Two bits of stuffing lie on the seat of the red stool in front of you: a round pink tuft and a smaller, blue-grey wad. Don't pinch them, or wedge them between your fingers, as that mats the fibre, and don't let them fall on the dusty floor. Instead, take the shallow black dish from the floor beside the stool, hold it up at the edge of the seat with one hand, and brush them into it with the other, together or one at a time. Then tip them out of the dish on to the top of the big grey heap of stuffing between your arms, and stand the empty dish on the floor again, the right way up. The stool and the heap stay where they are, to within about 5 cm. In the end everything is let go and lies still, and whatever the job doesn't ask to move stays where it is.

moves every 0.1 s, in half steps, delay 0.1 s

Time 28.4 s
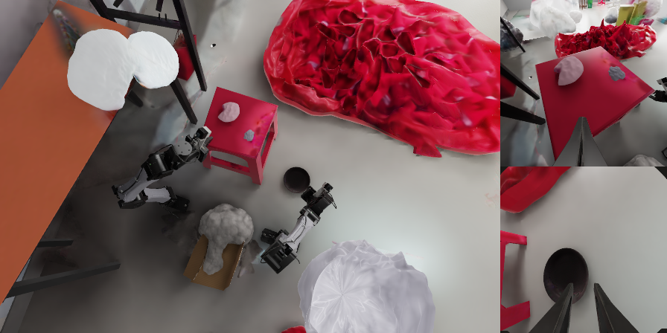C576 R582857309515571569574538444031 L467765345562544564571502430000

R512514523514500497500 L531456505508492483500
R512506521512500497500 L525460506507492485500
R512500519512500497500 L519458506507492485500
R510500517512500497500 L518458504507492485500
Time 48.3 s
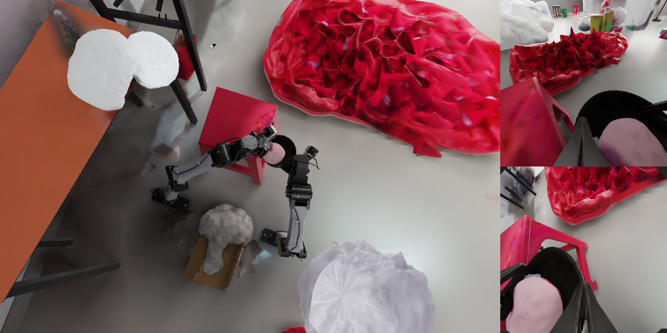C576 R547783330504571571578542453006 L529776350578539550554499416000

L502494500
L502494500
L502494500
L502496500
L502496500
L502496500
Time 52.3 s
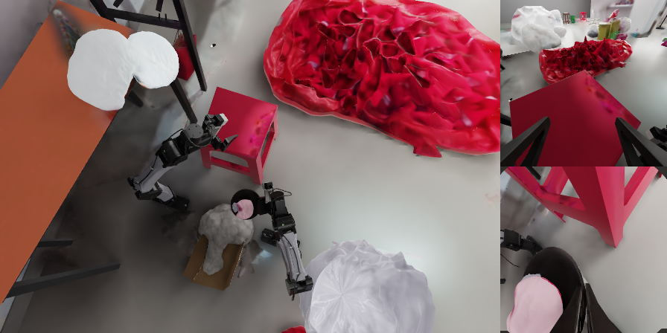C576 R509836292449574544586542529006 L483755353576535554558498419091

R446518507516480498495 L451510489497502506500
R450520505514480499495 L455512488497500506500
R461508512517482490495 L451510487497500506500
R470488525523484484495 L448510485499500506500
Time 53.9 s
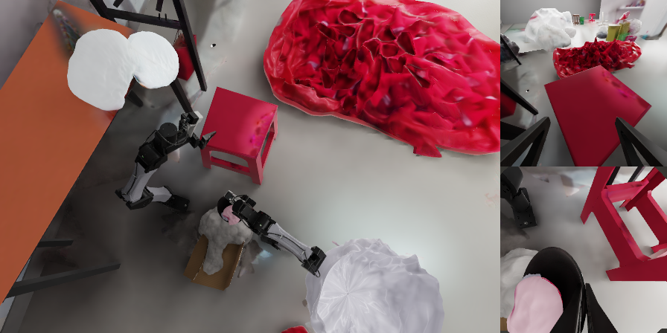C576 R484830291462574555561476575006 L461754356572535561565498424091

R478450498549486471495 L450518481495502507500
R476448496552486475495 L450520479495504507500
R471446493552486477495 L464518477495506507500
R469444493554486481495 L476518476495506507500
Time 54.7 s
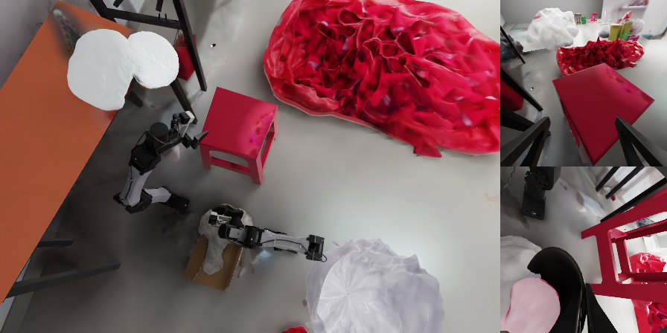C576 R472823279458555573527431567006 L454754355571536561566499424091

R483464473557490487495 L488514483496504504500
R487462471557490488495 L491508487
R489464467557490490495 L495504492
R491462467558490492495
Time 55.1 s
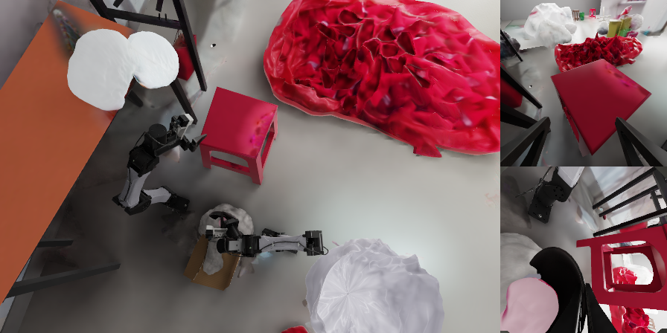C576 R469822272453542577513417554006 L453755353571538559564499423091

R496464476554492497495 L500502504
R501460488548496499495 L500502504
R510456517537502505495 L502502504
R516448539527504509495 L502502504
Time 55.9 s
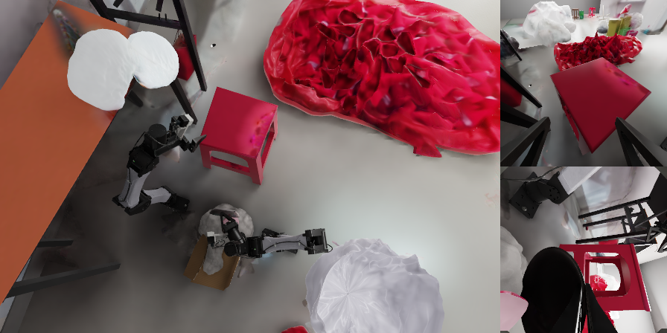C576 R469819276449523583506405530006 L453756353571538559564498423091

R504480520503498506495
R504478518503498508495
R506478522503500508495
R508478521503500510495 L502496502
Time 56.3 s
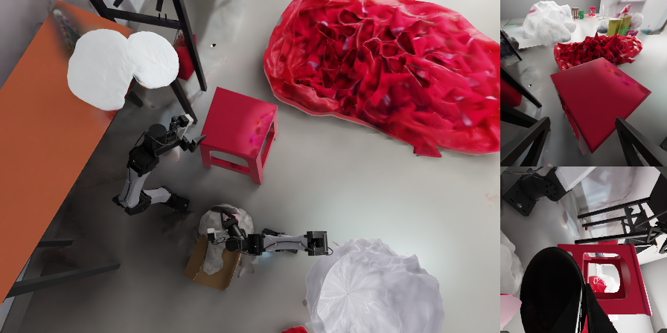C576 R469820279448523582504404529006 L453756353571539559564498423091

R506478522501500510495 L502496502
R506478520501500510495 L502496502
R506478518501500508495 L500496502
R505476512503500510495
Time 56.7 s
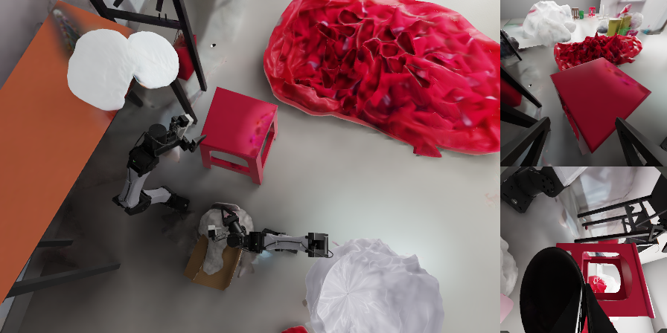C576 R470820282448523582504405530006 L453756353571539559564498423091

R505476508503500510495
R504476504503500510495
R506478503503502510495
R507478505503502510495
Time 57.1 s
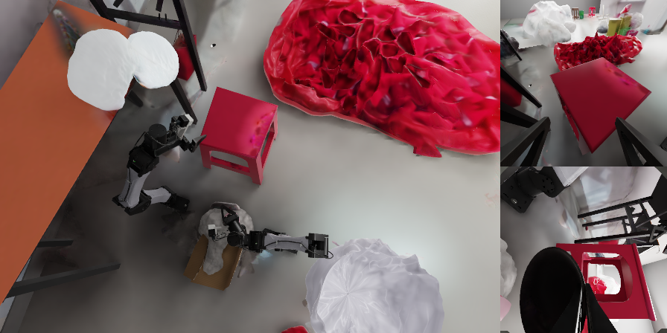C576 R469820282447523582503405530006 L453756353571539559564498423091

R507478505503502510495
R507478505501502510495
R502486502501502506495
R500494502
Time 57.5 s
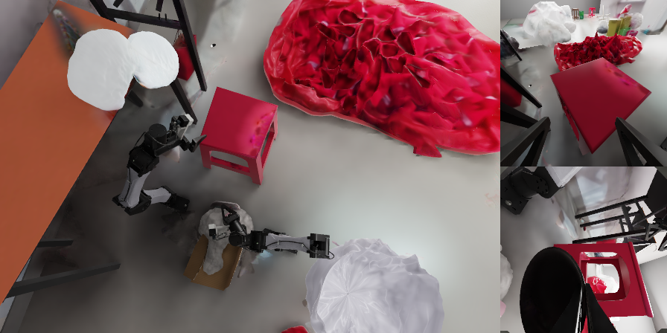C576 R470817283447521582508405529006 L453756353571538559564498423091

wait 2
R501492512496508500495
R504484524492516501495
R508474543484530502495
R513470555478540502495
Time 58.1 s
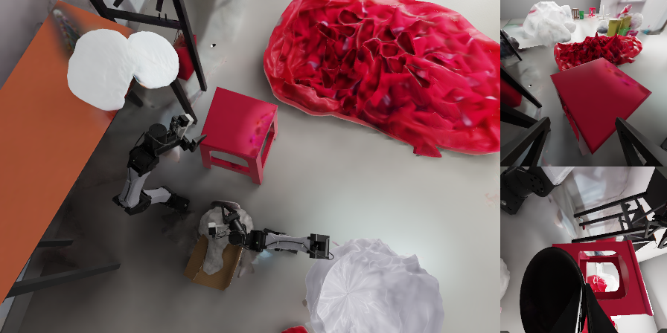C576 R470815285450522584511406531006 L453756353571538559564498423091

R524482560472546501495
R536502557470548497495
R549520550467548493495
R558530543467548493495
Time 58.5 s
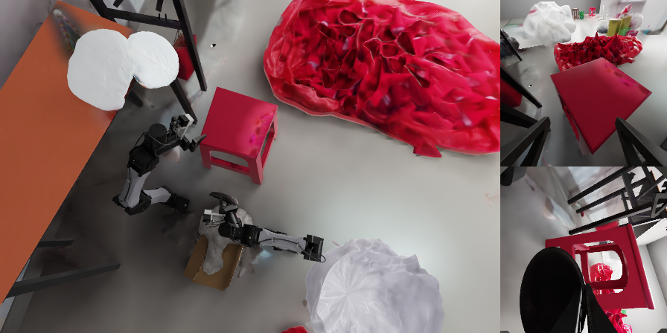C576 R471809295468531589524411540006 L453756353571538559564498423091

R572532533467548493495
R583532526467550495495
R594532517467550495495
R601532508467548495495
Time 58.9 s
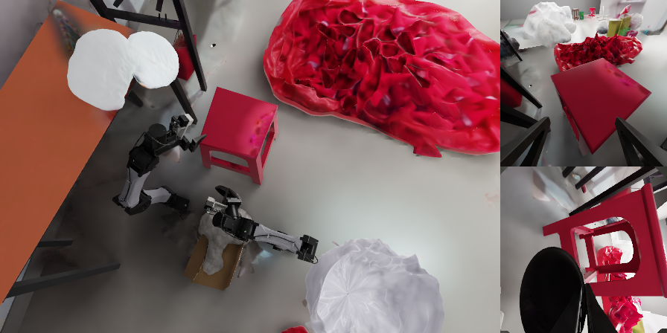C576 R481811302489546588538420546006 L453756353571538559564499423091

R606534498465548495495
R608534490464546497495
R609532484462546498495
R610532477462544498495
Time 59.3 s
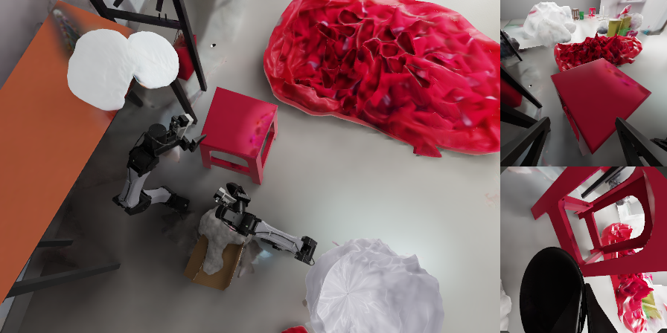C576 R493813303503556582551428547006 L453756353571538559564499423091

R610532475462544498495
R610532473462544500495
R608530474464546501495
R606526476466546503495
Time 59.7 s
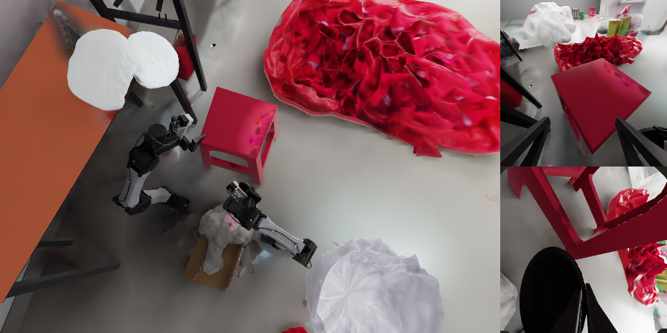C576 R507817303518569570566439544006 L453756353571538559564499423091

R602526478471544507495
R601524482473544509495
R599526488477544510495
R598532493477542510495
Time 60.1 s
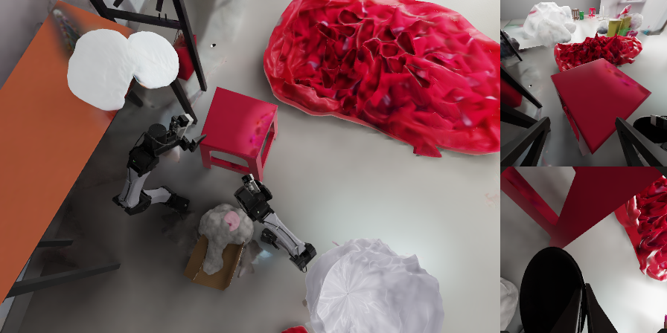C576 R524821306528578556582450528006 L453756353571538559564499423091

R569530485480528506495
R560536492483524508495
R557540503487522511495
R555536507489522511495
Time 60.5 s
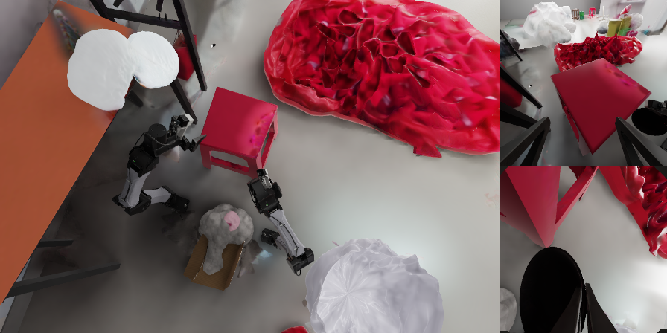C576 R535825308532582547589457514006 L453756353571538559564499423091

R555540513493522515495
R550544517496520518495
R542544514496516516495
R544546516500518520495
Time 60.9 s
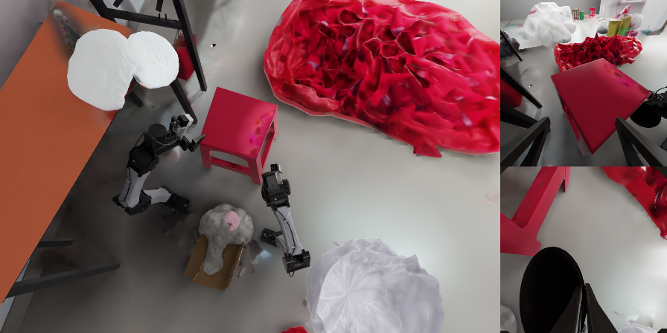C576 R545830311532584543593464501006 L453756353571538559564499423091

R542552520504518524495
R531546513504514520495
R533548513508516523495
R532548517513518527495
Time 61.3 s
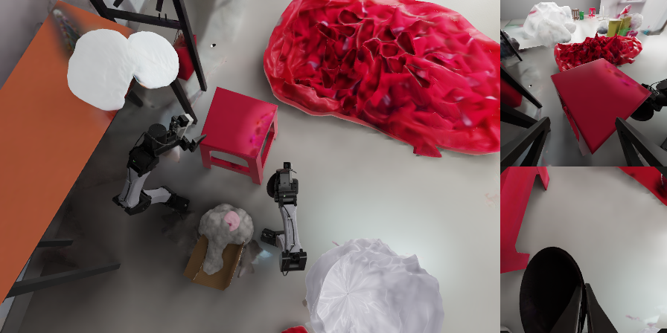C576 R552836314529586543596473488006 L453756353571538559564499423091

R544558514517524533495
R546556514521526534495
R538552514528524536495
R534548517532524537495
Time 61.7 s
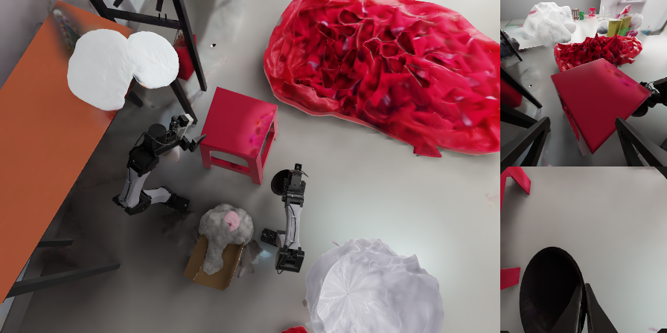C576 R563847315525586545595488471006 L453756353571538559564499423091

R534544515534526537495
R534540515534526537495
R531538513536524537495
R531538513538524537495
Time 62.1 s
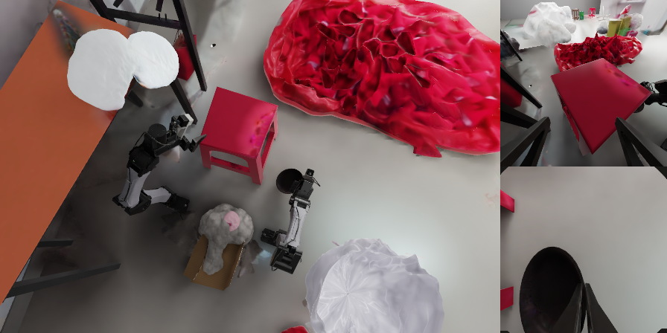C576 R571855314521582553588507454006 L453756353571538559564499423091

R529542509538524537495
R529542509536524537495
R525546510534520537495
R523548510533518533495
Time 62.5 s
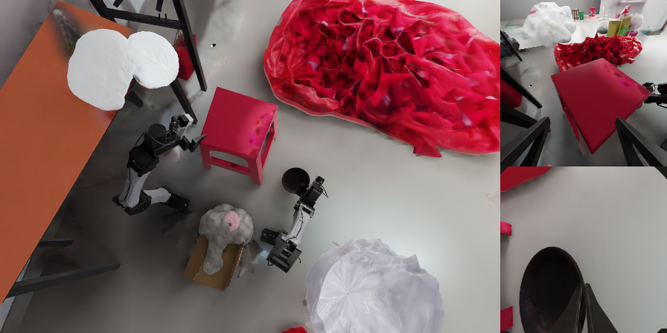C576 R580864312520576563576529441006 L453756353571538559564499423091

R507554511527510526495
R495560515520502518495
R490550519515496513495
R490538517513496509495
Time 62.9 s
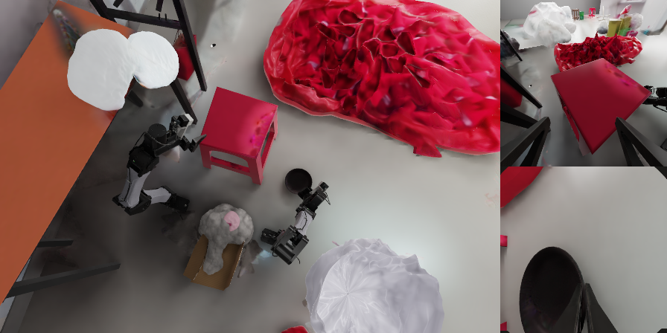C576 R582874312517573567571538440006 L453756353571538559564499423091

R491518515511496507495
R491512509507498505495
R486512501503498508519
R484514500501498510519
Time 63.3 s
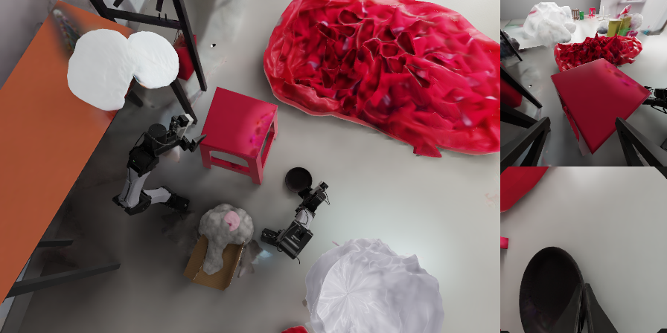C576 R583873315519569570571539442016 L453756353571538559564499423091

R482516496499496510515
R479522492495496513500
R479522490495496513500
R483520492495498511500
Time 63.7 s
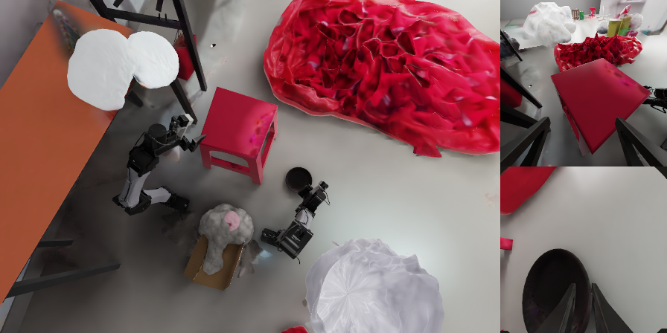C576 R582874315516568571571542443024 L453756353571538559564499423091

R493500489495500507500
R503482488496500504500
R510452483496500502540
R519418488498500500540
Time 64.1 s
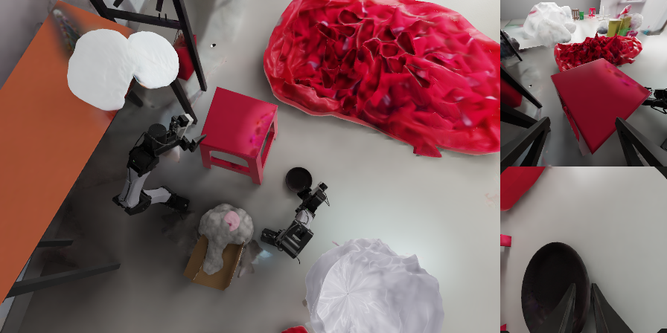C576 R582873312514571569568544441053 L453756353571538559564499423091

R520388496500498496540
R510380497498496496529
R497386490494494501519
R489392485492494505505
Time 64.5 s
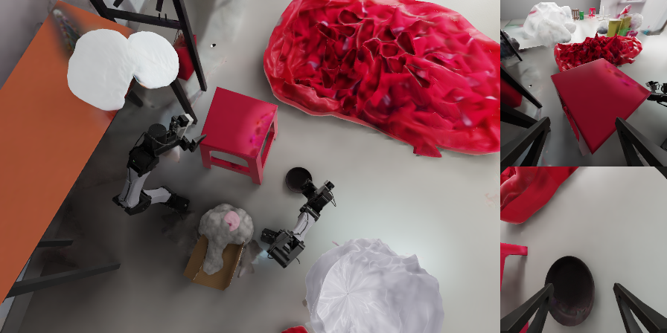C576 R586853314517567572569544443091 L453756353571538559564499423091

R488428483490496505500
R486464481490496503500
R484490481490496503500
R489492487492496501500
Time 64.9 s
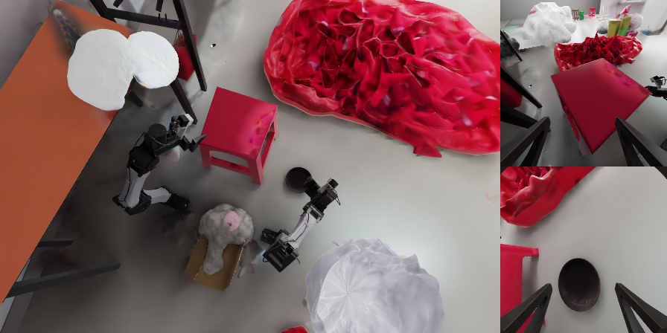C576 R585848313515570570568544442091 L453756353571538559564499423092

R495484492
R498480496
R502478500501498494500
R502480502503498494500
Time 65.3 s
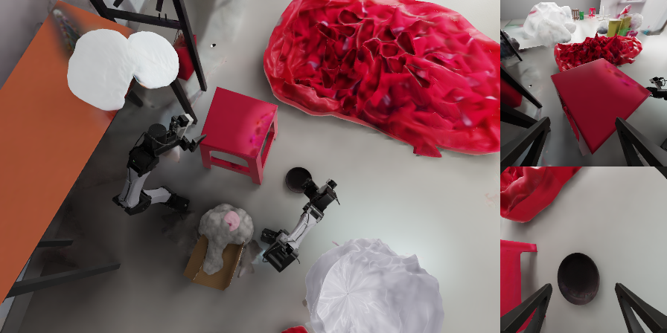C576 R584848312513571569569543442091 L453756353571538559564499423092

R502488502
hold
hold
hold
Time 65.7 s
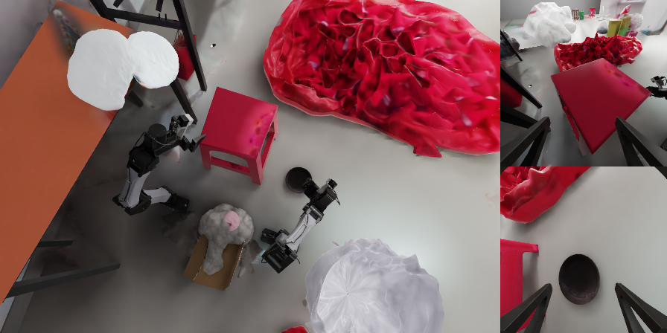C576 R584846312514570570570543443091 L453756353571538559564499423092

R511482493498510498500
R521466486496518496500
R538438472491532491500
R548424459487544489500
R553422449483554490500
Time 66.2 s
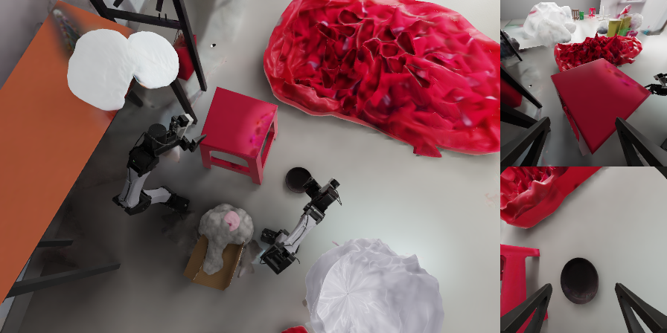C576 R588836311523569568568539437092 L453756353571538559564499423092

R555428443481558490500
R554436437477560492500
R554436435477562492500
R552434437477562492500
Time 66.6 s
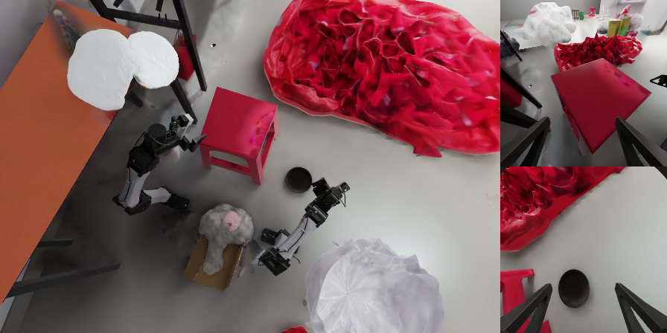C576 R597819304546569556552530420092 L453756353571538559564499423092

R553440441475562494500
R555448441475562494500
R554448437473562495500
R554446433475562492500
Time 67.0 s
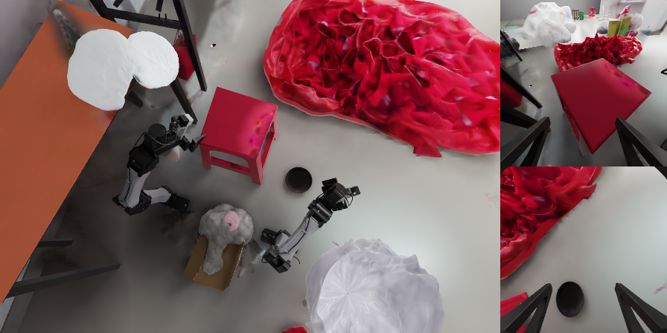C576 R606802296564569535528521406092 L453756353571538559564499423092

R554440433475562492500
R549446423475562492500
R548450415473562491500
R547456401473562491500
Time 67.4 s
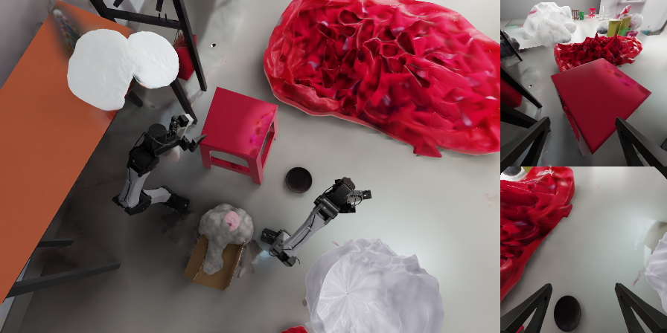C576 R613790290573566517508516402092 L453756353571538559564499423092

R548458391473564491500
R544464389473560493500
R538472394475556492500
R530484411476546496500
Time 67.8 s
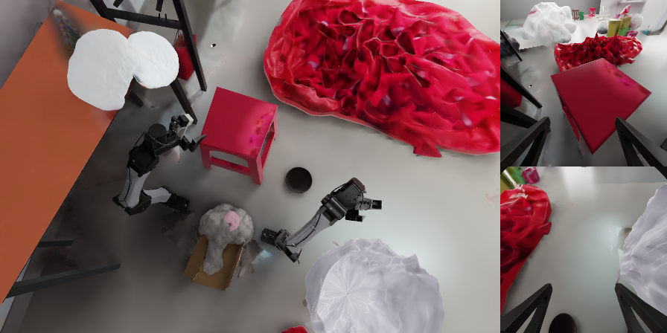C576 R619780276578562493483510402092 L453756353571538559564499423092

R527492409478542496500
R527494407480540496500
R527496405480538496500
R520498434484528496500
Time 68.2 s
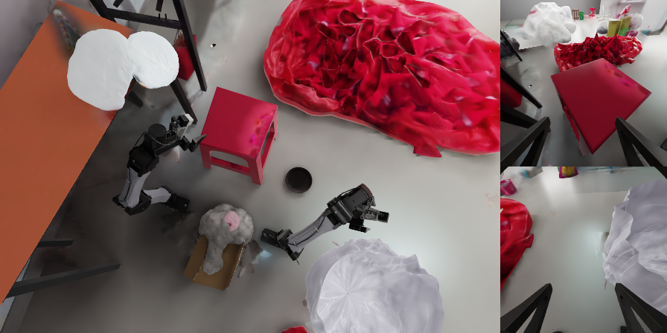C576 R623776261577559474464505407092 L453756353571538559564499423092

R517500444484522498500
R515500450486518497500
R515500446486520497500
R515500450487518495500
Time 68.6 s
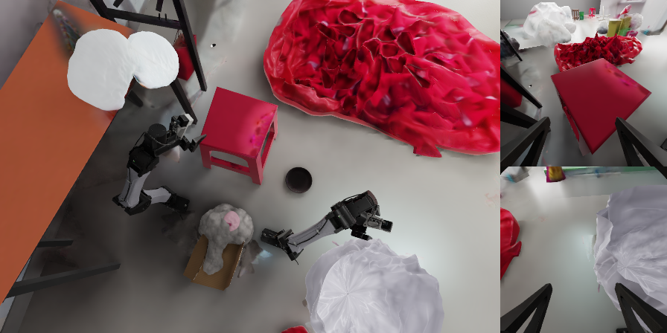C576 R624776255575558468459503409092 L453756353571538559564499423092

R514500460487514495500
R513500465489514493500
R511496469489512493500
R511496471491512493500
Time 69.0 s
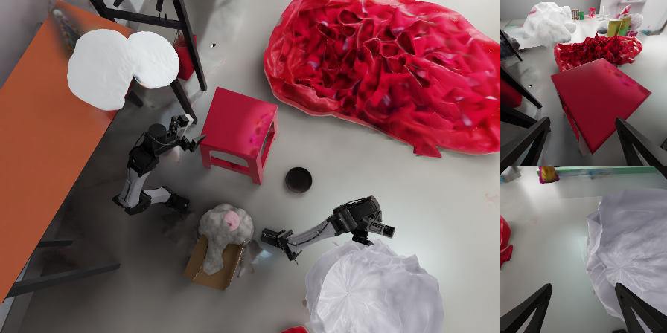C576 R625776250574557464455501410092 L453756353571538559564499423092

R513496471491512493500
R513498471491514493500
R512500477491512495500
R510500483491510495500
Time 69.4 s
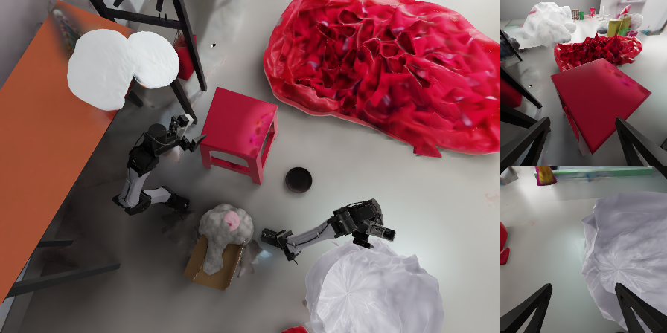C576 R625776248574556462454500411092 L453756353571538559564499423092

R511502485493510495500
R511502487493510495500
R509502487493510495500
R509500487493508495500
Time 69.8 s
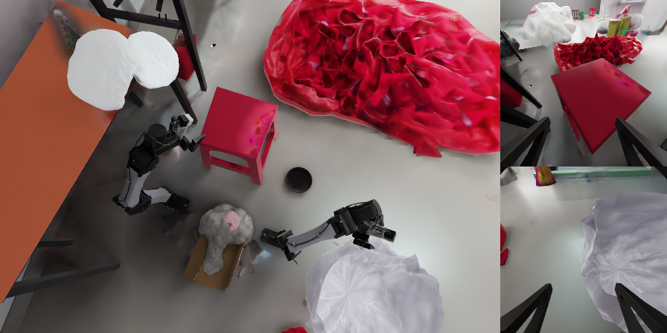C576 R626776247573555461453500412092 L453756353571538559564499423092

R507500489494508497500
R505498491496506496500
R502498496
hold
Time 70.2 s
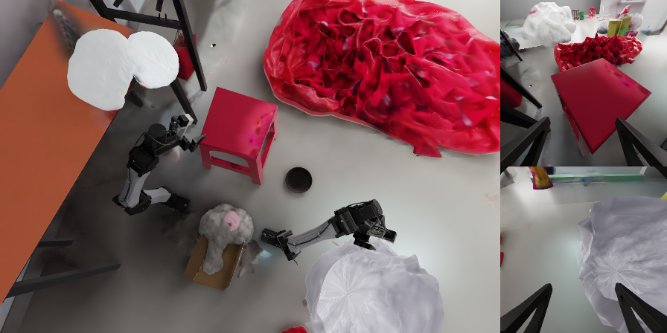C576 R627775246573553457450498413092 L453756353571538559564499423092

hold
hold
hold
hold
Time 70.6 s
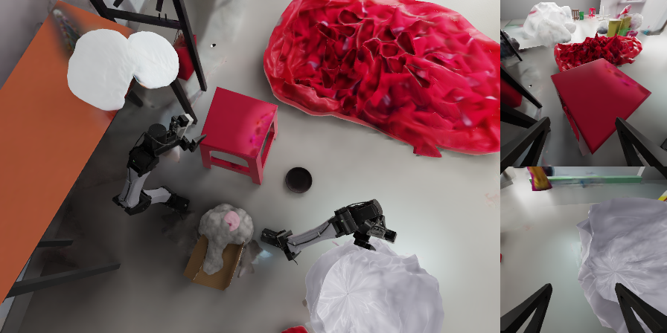C576 R627775246573552456450498414092 L453756353571538559564499423092

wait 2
R504506500502502502475
R508510495502504504475
R512514495504508504486
R512514495502506504500
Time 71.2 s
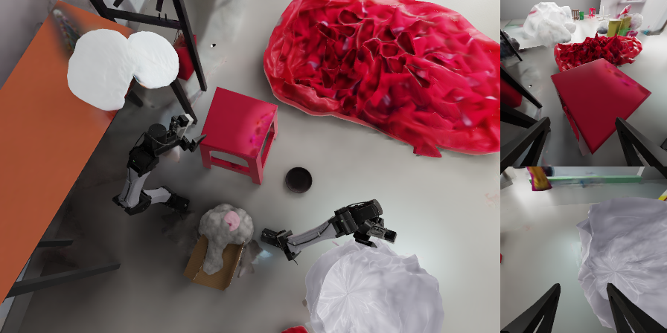C576 R627775245573552456449499414067 L453756353571538559564499423092

R514518495503508506500
R516520494503508508500
R519522492503510508500
R519524492503512510500
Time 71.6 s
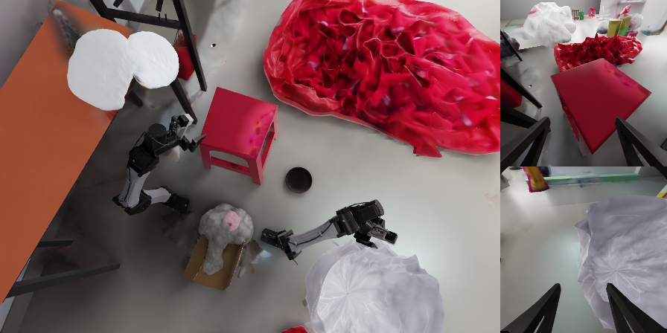C576 R628776244571553454446501416067 L453756353571538559564499423092

R517528490503512512500
R513530491503510512500
R509532489501510514500
R509536489504510516500
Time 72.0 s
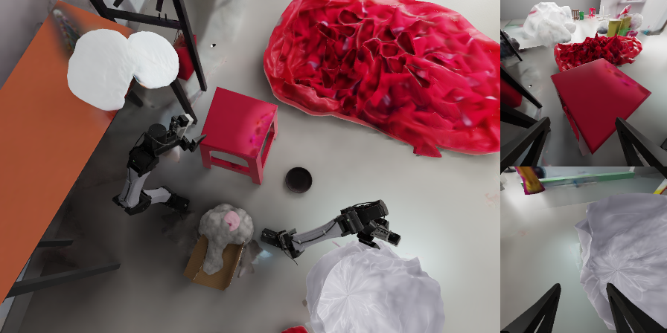C576 R631776243570553452442503419067 L453756353571538559564499423092

R513540491502510518500
R511544491502510520500
R509546491502510520500
R507546491502508520500
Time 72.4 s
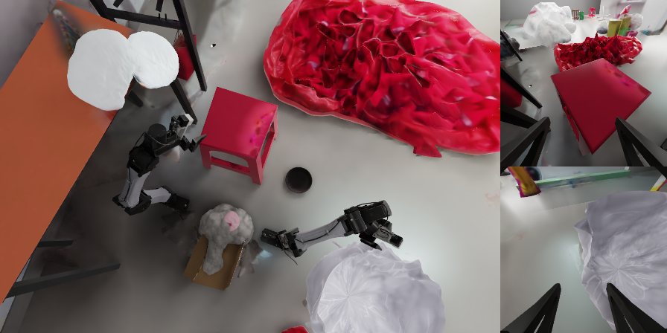C576 R633779242566555448437501422067 L453756353571538559564499423092

R507536491504506516500
R505528491503504512500
R507530491503504512500
R509532493503504512500
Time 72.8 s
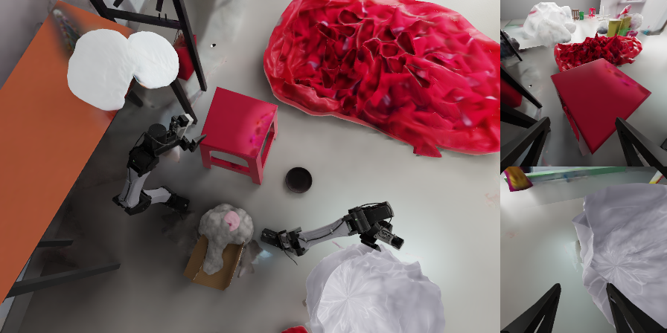C576 R633781240564556447435501424067 L453756353571538559564499423092

R510534497503502512500
R514538497503500512500
R516540496503500512500
R518536496503500510500
